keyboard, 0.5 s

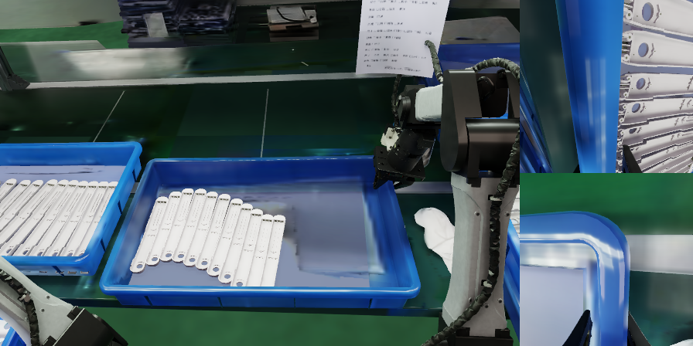R 237 645 678, -21 96 21, 97 23 -6, 30. L -674 648 518, -3 90 43, 5 -43 90, 25. Camera 701, -4 66 75, 100 6 0

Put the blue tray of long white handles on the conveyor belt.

R> d4 r14 s5 q1 z26 L> a20 r83 w73 i9 e2 j6 x25
